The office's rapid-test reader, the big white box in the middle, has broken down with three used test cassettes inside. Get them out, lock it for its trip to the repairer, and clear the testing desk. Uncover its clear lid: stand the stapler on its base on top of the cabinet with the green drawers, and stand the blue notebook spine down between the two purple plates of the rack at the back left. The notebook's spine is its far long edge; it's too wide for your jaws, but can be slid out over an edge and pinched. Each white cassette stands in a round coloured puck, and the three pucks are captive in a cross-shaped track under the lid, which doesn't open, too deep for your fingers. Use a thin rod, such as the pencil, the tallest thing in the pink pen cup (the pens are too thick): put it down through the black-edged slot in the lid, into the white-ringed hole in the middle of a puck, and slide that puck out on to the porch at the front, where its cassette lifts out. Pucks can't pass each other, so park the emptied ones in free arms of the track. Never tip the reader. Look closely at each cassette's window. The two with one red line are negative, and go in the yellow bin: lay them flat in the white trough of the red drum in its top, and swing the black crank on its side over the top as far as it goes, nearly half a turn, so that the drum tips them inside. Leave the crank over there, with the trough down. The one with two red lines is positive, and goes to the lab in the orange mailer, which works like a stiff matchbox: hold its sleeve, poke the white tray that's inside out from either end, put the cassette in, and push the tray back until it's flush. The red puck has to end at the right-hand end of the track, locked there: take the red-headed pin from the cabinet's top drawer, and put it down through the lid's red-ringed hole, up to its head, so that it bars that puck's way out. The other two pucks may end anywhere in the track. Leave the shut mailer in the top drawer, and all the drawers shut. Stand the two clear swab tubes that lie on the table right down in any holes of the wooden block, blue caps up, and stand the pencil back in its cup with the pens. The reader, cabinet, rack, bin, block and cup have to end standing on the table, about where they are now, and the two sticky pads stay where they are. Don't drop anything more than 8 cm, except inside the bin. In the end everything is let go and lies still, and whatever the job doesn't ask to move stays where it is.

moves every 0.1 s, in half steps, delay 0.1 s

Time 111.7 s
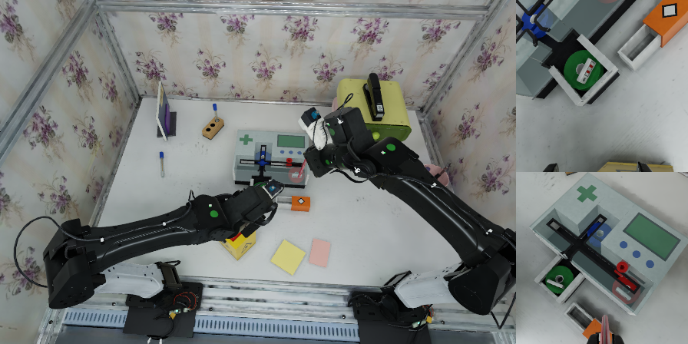C557 R530661369460572557581499558006 L495691345525576560568530433046

R553502487498490498495 L512496520513476475500
R548506486495490497495 L510498520514476477500
R550510486495490497495 L508502519512476477500
R547506489496492499495 L510498518510478480500
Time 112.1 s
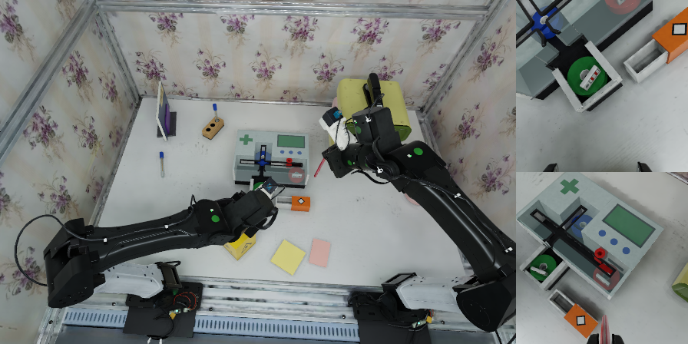C557 R541659368461571558582498558006 L496692346526572565576526441046

R534506487496490499495 L510498518511480482500
R518510490496490499495 L507500515509484486500
R505514493494490499495 L507506517510476480500
R497516495494490499495 L510512520513468473500
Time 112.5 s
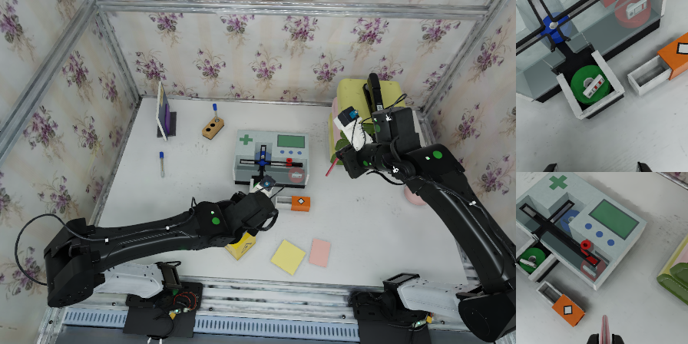C557 R548658366461570559582497558006 L497691348526568569582521447046

R495516497494492499495 L510510520512472477500
R496514499494494499495 L509510523511470475500
R496514499494494499495 L509506525512466471500
R498512500494496499495 L508506521513470473500
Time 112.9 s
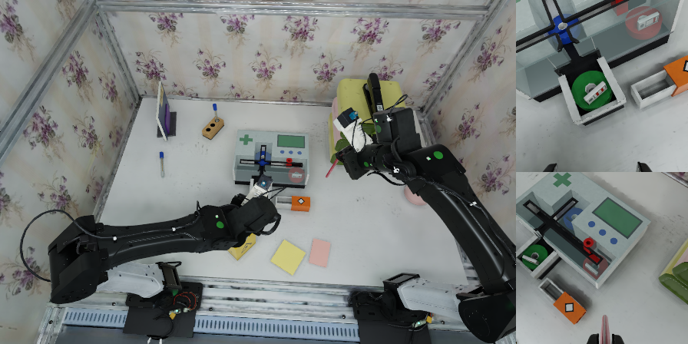C557 R547658366460571558580497560006 L498692349525563573589514458046

R498512500 L508510521513468473500
R498510502 L507508523514464469500
R498504502 L506506521513468473500
L501506516510476480500
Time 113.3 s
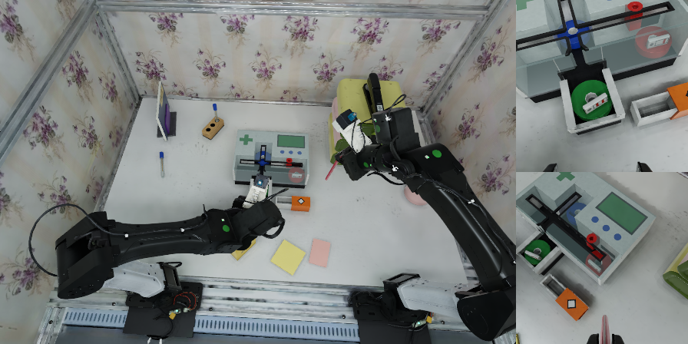C557 R547660365459572556579498561006 L499693351522558578595505470046

L498502513510484488500
L498502509509488492500
L497504507507492496500
L497506507506492499500
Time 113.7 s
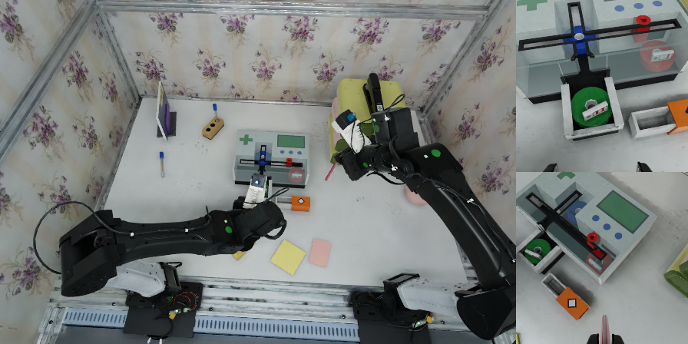C557 R547660366459573555579499561006 L499693353521555581597499476046

L497508505504494499500
L499504504
hold
hold
